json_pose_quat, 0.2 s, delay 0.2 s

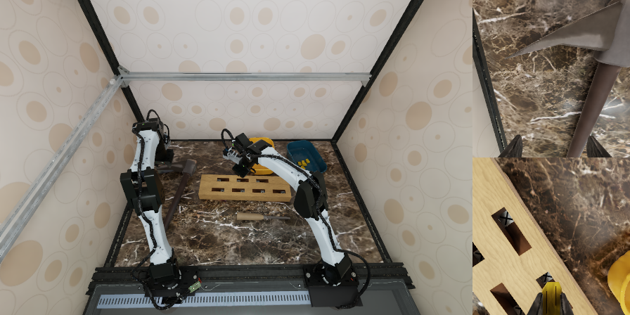R 419 43 124, 25 28 -93, 81 -59 5, 16. L 436 393 157, 9 10 -99, -4 -99 -11, 55. Camera -127 72 886, 64 -2 -77, -2 -100 1
{"right": {"position": [0.419, 0.043, 0.124], "rotation": [0.067, -0.872, -0.451, -0.179], "gripper": 0.016}, "left": {"position": [0.436, 0.393, 0.157], "rotation": [0.052, -0.997, 0.023, -0.043], "gripper": 0.055}}

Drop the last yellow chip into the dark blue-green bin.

{"right": {"position": [0.435, -0.027, 0.131], "rotation": [0.056, -0.905, -0.393, -0.151], "gripper": 0.001}, "left": {"gripper": 0.056}}
